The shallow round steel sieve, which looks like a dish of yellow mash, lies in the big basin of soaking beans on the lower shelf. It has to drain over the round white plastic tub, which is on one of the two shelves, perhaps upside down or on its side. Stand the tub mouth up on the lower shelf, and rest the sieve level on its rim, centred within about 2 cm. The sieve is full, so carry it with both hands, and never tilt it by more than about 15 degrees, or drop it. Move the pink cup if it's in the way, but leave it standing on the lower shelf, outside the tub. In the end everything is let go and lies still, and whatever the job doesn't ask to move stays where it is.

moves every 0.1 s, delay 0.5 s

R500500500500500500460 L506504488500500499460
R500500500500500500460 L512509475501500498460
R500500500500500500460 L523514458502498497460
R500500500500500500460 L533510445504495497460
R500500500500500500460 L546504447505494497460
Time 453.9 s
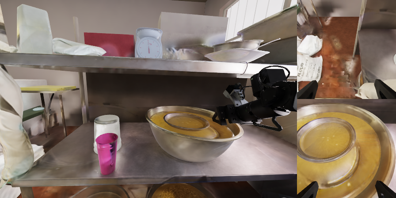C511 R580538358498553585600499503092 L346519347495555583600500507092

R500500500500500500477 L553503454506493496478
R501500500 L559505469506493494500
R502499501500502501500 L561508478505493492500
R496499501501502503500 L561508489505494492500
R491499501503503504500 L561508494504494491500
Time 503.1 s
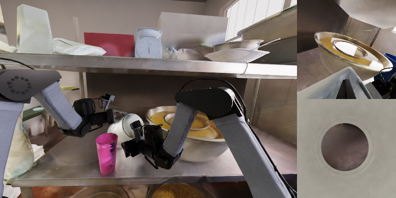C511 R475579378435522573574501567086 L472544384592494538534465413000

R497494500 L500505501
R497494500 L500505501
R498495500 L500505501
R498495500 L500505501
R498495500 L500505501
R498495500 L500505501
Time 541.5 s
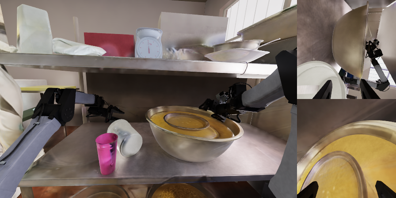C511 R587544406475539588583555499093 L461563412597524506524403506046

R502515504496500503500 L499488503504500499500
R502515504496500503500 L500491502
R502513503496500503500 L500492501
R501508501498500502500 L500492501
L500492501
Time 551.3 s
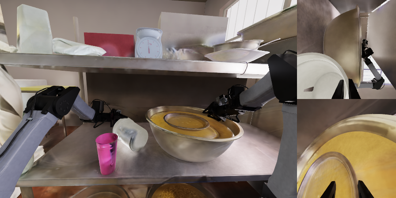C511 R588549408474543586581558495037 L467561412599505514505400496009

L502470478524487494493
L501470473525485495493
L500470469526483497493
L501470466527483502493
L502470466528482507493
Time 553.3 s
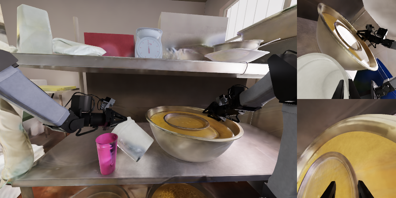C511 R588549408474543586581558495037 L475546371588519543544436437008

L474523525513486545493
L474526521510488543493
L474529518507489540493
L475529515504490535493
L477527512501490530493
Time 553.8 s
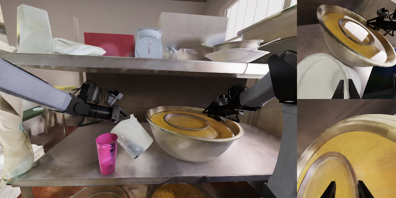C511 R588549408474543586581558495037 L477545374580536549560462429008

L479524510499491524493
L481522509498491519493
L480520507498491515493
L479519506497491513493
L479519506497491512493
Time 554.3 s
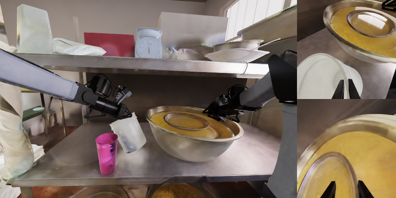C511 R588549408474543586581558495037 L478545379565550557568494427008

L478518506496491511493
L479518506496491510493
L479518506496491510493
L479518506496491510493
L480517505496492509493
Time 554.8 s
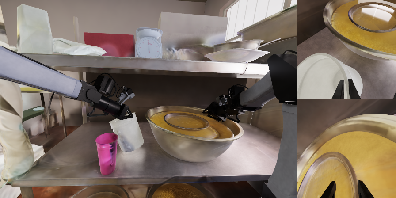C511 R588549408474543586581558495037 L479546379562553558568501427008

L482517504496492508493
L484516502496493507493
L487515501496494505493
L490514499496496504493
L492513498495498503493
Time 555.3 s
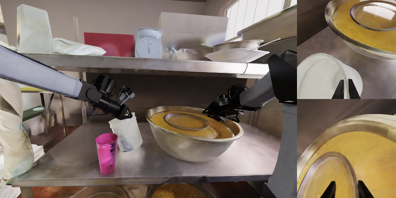C511 R588549408474543586581558495037 L478547380559555559569504428008

L494513497495498502493
L496512496495499502493
L498511495496500501493
L499511495496500501493
L499511495496500500493
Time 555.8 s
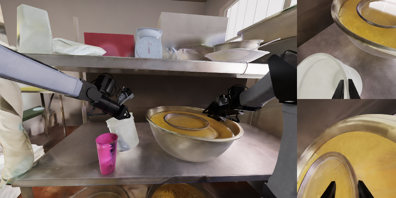C511 R588549408474543586581558495037 L475547382553557562573507432008

L500511495496500500493
L500511495496500500493
L500511495496500500493
L500510495496501500493
L500510495496501500493
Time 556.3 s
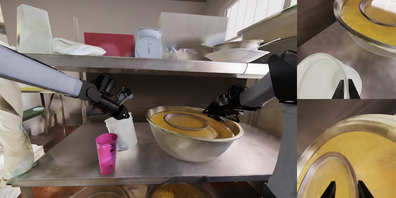C511 R588549408474543586581558495037 L474548382552558563573508433008

L500510495496501500493
L500510495496501500493
L502511494496500499493
L504511494497500499493
L505514492497500499493
L506516490497501499493
L505518489497501499493
L502519489496501499493
L502515490497501499493
L501512491497502498494
L500511492497502497494
L502507493497503496494
L501507494497502496494
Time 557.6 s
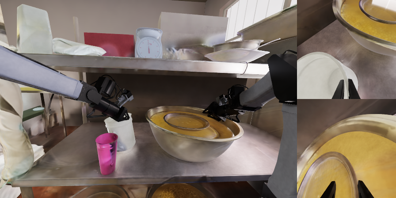C511 R588549408474543586581558495037 L473551381550559563574509433008

L500508494497502497494
L502508493497502497494
L503508493497502497494
L503508493497502497494
L503508493497502497494
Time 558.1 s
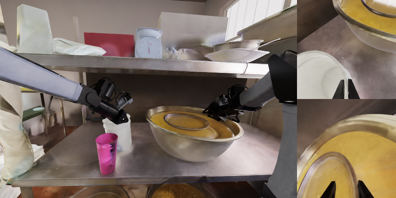C511 R588549408474543586581558495037 L472553381549560563574510434007

L503508493497502497494
L503508493497502497494
L503508493497502497494
L503508493497502497494
L503508493497502497494
L503508493497502497494
L503508493497502497494
L503507493497502497494
L503508493497502497494
L501505495497502498530
L499502497497502499530
L503495499499502497520
L500500500500500500500
L500500500500500500500
L505495502502501498500
L512485504506503495500
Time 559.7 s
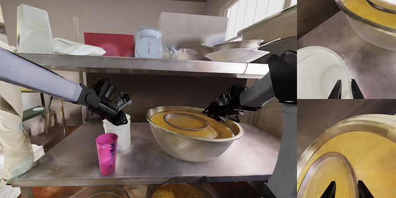C511 R588549408474543586581558495037 L469557381544565562576510436035

L513484504506503494500
L513484504506504494500
L514484504506504494500
L514484504506504494500
L516482504506504493500
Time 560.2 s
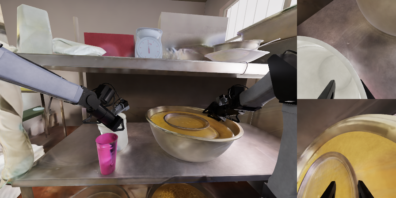C511 R588549408474543586581558495037 L465562379537571560578511438036

L518480505505504492500
L521476506506503491500
L524473508506503489500
L529469510508504487500
L533466512509504486500
L536464512509505485500
L538462513510505484500
L538462511510506485500
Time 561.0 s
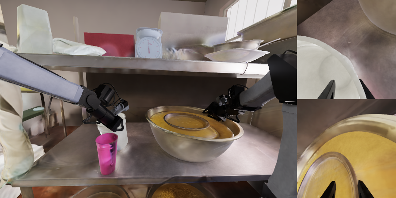C511 R588549408474543586581558495037 L464562380535572560579512439036

L536462509510506486500
L534462509510506486500
L531462509510506486500
L530462509511506486500
L530462508511506486500
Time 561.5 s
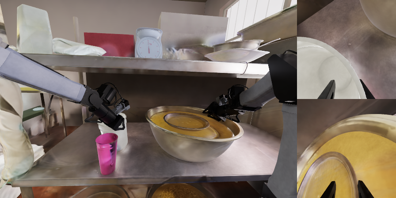C511 R588549408474543586581558495037 L466562381535572560580510441036

L531462508511506486500
L528463509511506487500
L525463510511506488500
L520465512512505489500
L515468512511504491500
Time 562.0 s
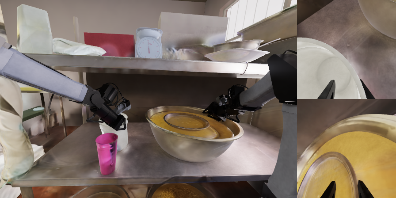C511 R588549408474543586581558495037 L467562381536572559580509441036

L511474510510503493500
L507478509509502495500
L504482507507500497500
L502486505506500498500
L501489503504500499500
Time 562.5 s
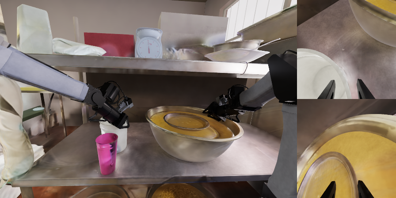C511 R588549408474543586581558495037 L473558381543568559578504438036

L500491502503500500500
L499494501
L499497500
L498501499
L498503499
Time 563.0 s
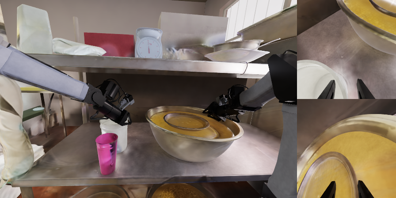C511 R588549408474543586581558495037 L474555383546563562578505437036

L498503499
L498503499
L498503499
L498503499
L498503499
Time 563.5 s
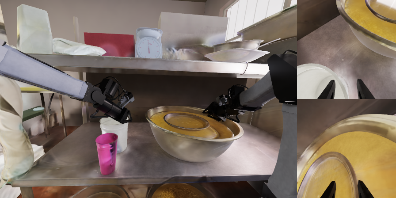C511 R588549408474543586581558495037 L475552384547561563577506437036

L498503499
L498503499
L499496501500498499500
L500489503501497497500
L503474508507494491500
L505460513513491484500
L508457515518488479500
L510462516520486476500
L516480515516485479500
L521490516512485481500
L530496520510484482500
L536508523506482483500
L543513526503482484500
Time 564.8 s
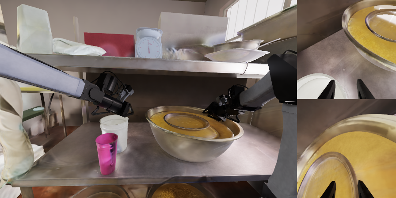C511 R588549408474543586581558495037 L477541386550544575582504443036

L547504529503482483500
L545493530504483483500
L542493529503484484500
L537502526499486485500
L534511523496487486500
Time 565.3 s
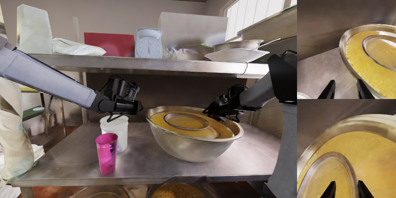C511 R588549408474543586581558495037 L493540390545528585589495454036

L530523521492488487500
L527533519488489489500
L523545518483490490500
L520553517479490490500
L515558516476491490500
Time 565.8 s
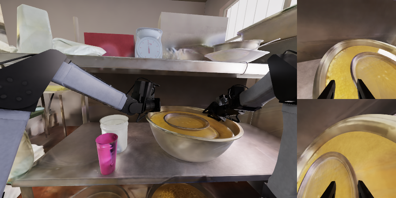C511 R588549408474543586581558495037 L513532398538516591592481465036

L512562515474492489500
L505563514474494490500
L501562514474495491500
L497557513478497493500
L493552515481498494500
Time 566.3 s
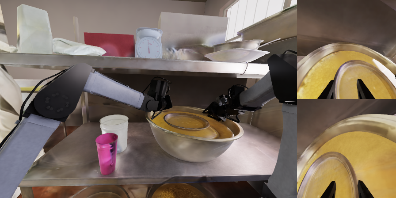C511 R588549408474543586581558495037 L525534404533520592589461476036

L491547514485498497500
L493542514488498498500
L497538510491499499500
L499537507492499500500
L500537505493499501500
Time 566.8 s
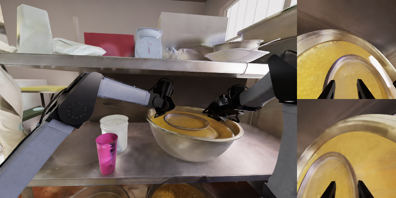C511 R588549408474543586581558495037 L527542408533534588583446490036

L499536506493499502500
L499536506493499502500
L499536506493499502500
L498533505494499502500
L497522503496499502500
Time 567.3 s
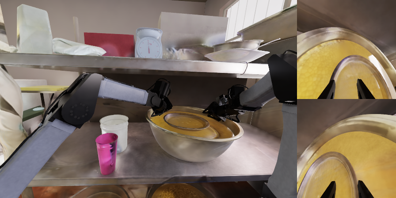C511 R588549408474543586581558495037 L525543410533537587581442493036

L498507501
hold
L500498500
L500498500
L500498500
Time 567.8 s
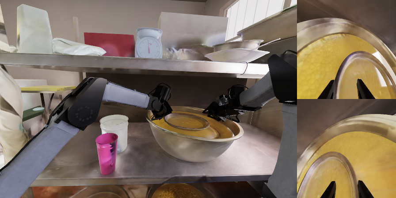C511 R588549408474543586581558495037 L525552411532543585583444497036

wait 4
L500498500
hold
R500502504502501500500 L502499502501501499500
R499504508504501499500 L504500504502501498500
R497514510504501499500 L506505507502501498500
R495526510 L507510510503501497500
R491533507 L508516511502501498500
R490531505498501501500 L508519510
R492523502498501501500 L507514508
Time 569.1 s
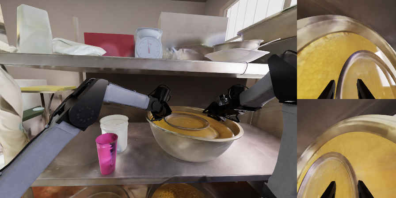C511 R589548410475541588582558497037 L525553411532543584583444498036

R495518500498501501500 L507507506502501498500
R497513499 L506500505503501498500
R498512499 L505498505503501498500
R498510499 L505497505503501498500
R497510498 L505498505503501498500
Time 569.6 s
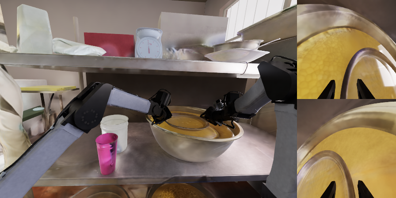C511 R586557412474542587582557497037 L526560413532544584583444498036

R497509498 L505498505503501498500
R497509498 L505498505502501498500
R498508498 L504498504
R499506499 L502498502
R500503500 L500498501
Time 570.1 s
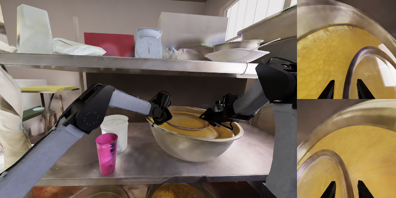C511 R586558412474542587582557497037 L526561413532544584583444498036

hold
hold
hold
hold
R500500500500500500464 L499500499500500501464
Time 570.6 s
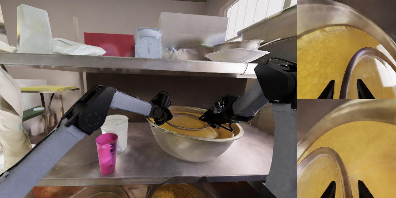C511 R585561411475543587581558495037 L528560414533542584582442496036

R500500500500500500464 L499499499500500501464
R500500500500500500486 L500499499500500500487
R498501499499499501492 L501499498499499498491
R498504498498499501492 L500500498498499498491
R497506496497498501492 L499502498497498498491
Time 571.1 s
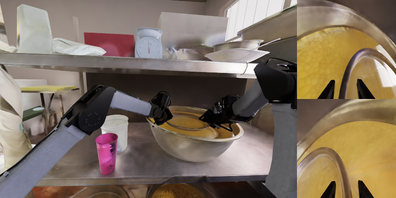C511 R585560412475543587581558495011 L528560415533541585582443496012

R497500491495498502492 L498495493497498499491
R496494485493498502492 L497487489496498500491
R495480477493498502492 L496473481496497499491
R494467469493498503492 L495458474497497499491
R491457463496498503492 L491447467499496498491
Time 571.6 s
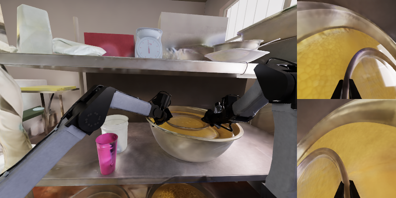C511 R585560412475543587581558494009 L527560415533541585583445494010

R488447461500497503492 L488436465502496496491
R488448468504497503492 L487439469504496496491
R490455475506497502492 L489449474504496496491
R491471484505497503492 L492464482503496496491
R493480490504497503492 L493472488502496496491
R494481493504497502492 L493474490502496496491
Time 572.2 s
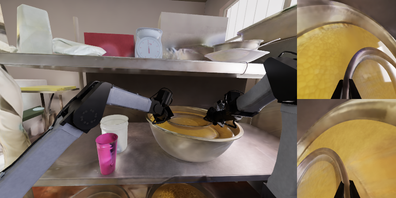C511 R585553404477548585582556490009 L527554408534546582584446495010

R494479494504497502492 L494472491502496495492
R494479494504497502492 L494472491502496495491
R494479494504497502492 L494472491502496495491
R495479495505497502492 L494473493503496495491
R496482498504497502492 L496477496503496495492
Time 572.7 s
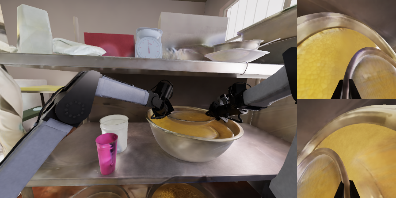C511 R584547399478547585582556491009 L526548403534545583584446494010

R496487500504498501492 L498483500502497495492
R497492502503498501492 L499488503501498494492
R499493502 L501491503501499494492
R500493502 L501491503501499494492
R499494502 L501491503501499494492
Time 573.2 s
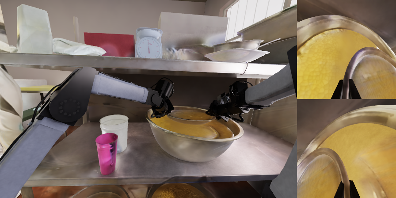C511 R583544397476545586581558493009 L525544400532544584585447495010

R499494503 L501492503501499494492
R499494503 L501492503501499495492
R499495502 L501493503501499495492
R499495502 L501494503500499495492
R500496502 L501495503500499495492
R499497502 L501495503500499496491
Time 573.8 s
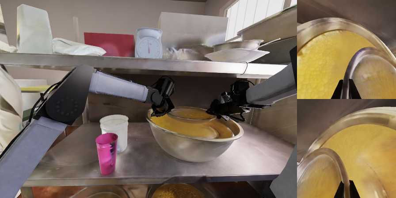C511 R583543397475545586581558494009 L525543400532544584585447495010

R499497502 L501495503501499497491
R499498502 L501496503
R499498501 L501496503
L501497502
L501498502
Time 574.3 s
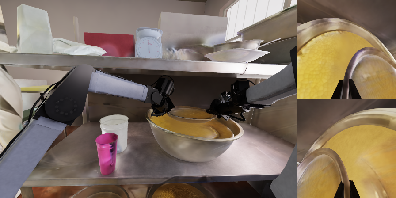C511 R583543397474544586581558494009 L525542400533543584584446496010

L501498501
L501498501
R499502500
R499503499
R499503499
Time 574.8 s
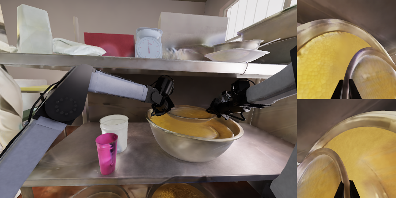C511 R583542398474543587581558495009 L525542400533543584583444496010

R499504499
R499504499
R499504499
R499504499
R495503500498503500492 L495499500501501499491
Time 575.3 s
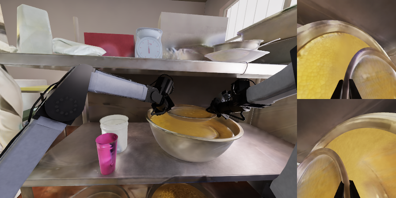C511 R583541398475542587581558495009 L525541401533542584582443496011

R491503500498506500492 L489496500502502498491
R478503500498507500492 L475496499502503498491
R468502498498508500492 L464494496503504498491
R463503496499508501492 L459494493503504499491
R464505495499509501492 L460495493503505500491
R473507496499509501492 L469497493503505501491
R474507497499509501492 L469498493503505501490
R472507497499508501492 L468499492503505501490
R474507497499508501492 L470499492503505502490
R473506497499508501492 L469499492503505502490
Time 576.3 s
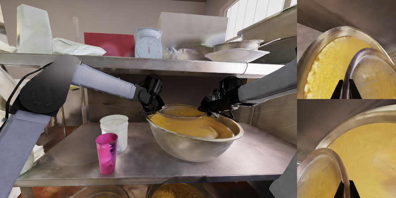C511 R568540398475543587582557495009 L510540401534542584581441497011

R471506497500508500492 L467500492503506502490
R474507497499508500492 L470501491503506502490
R471506498500507500492 L468500491503505502490
R469506500500506500492 L466501492502505502490
R471507501500506500492 L468502493502505502490
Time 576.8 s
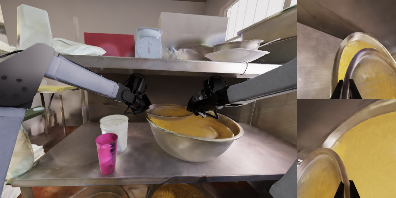C511 R553540397476543587582557494009 L495540400534542584581441497011

R467507503500505499492 L465503493502505503490
R464507504499505499492 L463505493502505503490
R467508504499504498492 L465506493502504504490
R466508503499504498492 L464506492502505504490
R465509501499504498492 L464507492502505504490
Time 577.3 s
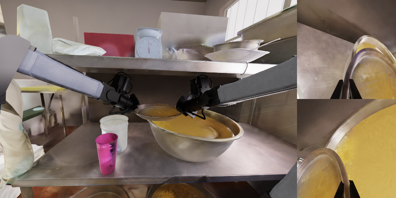C511 R538540395477543588581558493009 L480540399536543583580440496011

R466511501498504497492 L466509492502505505490
R464512501498504497492 L464510492502505505490
R463513500498503497492 L464511492501505506490
R466515499497503497492 L467513491501505506490
R464516498496503497492 L465514490500505506490
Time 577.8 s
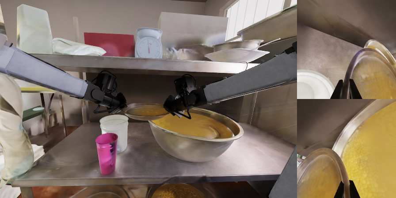C511 R521539395477542588581559494009 L463539398537541583579439495011

R461517497496502496492 L463516490500504506490
R464518497496502496492 L465517491499504506490
R467519496496502496492 L468518491499503507490
R471519495496501496492 L472519492499502507490
R473520495495501496492 L474520492498501507490
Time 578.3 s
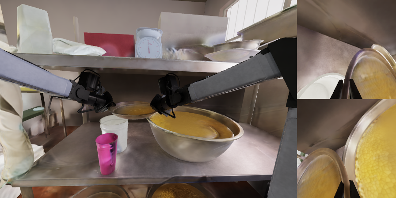C511 R507538395476540589581559495009 L449537398538539584578438494011

R481521495495501495492 L482521493498501508490
R484520495496501495492 L485520494499501508490
R485519495497501495492 L486519495499501508490
R483518496497501496492 L484518495500500508490
R485518496497500496492 L486518495500500508490
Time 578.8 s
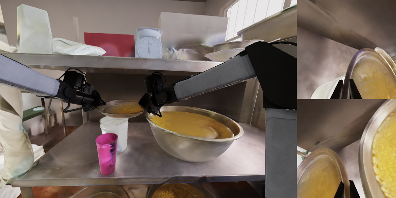C511 R493536395475538589580559497009 L435535398538537585577436493011

R486519496497500496492 L487519496500499508490
R486519495497500496492 L487519496499499508490
R485519495497499496492 L484520496499498508490
R484519495497499496492 L483520496499498508490
R485519494497499496492 L485520496499498508490
